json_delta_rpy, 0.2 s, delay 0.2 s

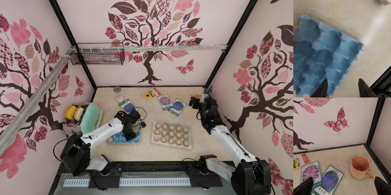R 376 -310 268, 95 -14 -27, -16 -99 -4, 94. L 186 156 100, 7 -4 -100, -90 -44 -4, 50. Camera -131 43 888, 64 0 -77, -1 -100 -1

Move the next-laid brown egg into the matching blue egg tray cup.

{"left": {"position": {"x": -0.3, "y": -28.4, "z": -0.4}, "rotation": {"roll": 0.2, "pitch": 0.8, "yaw": 1.3}, "grip": 0.52}}
